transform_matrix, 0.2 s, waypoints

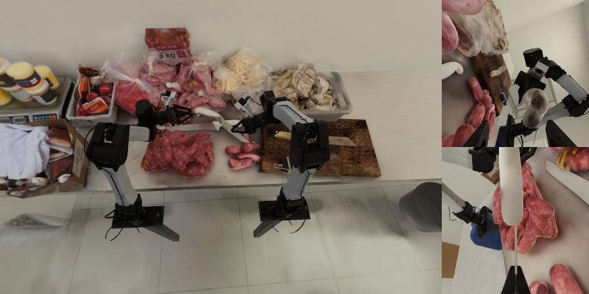R 307 -110 176, -9 91 -39, 71 -22 -67, 2. L 391 80 197, 14 -99 1, -34 -4 94, 57. Camera -190 -36 915, 49 -2 -87, -4 -100 -1
right matrix: 0.699 0.709 -0.092 0.307 0.341 -0.217 0.915 -0.110 0.628 -0.671 -0.394 0.176; gripper: 0.002
left matrix: 0.931 -0.336 0.144 0.391 0.138 -0.041 -0.990 0.080 0.338 0.941 0.008 0.197; gripper: 0.057

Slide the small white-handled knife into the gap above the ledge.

right matrix: 0.696 0.712 -0.092 0.307 0.341 -0.215 0.915 -0.109 0.632 -0.668 -0.392 0.177; gripper: 0.000
left matrix: 0.879 -0.473 0.059 0.379 0.079 0.023 -0.997 0.080 0.470 0.881 0.057 0.223; gripper: 0.058
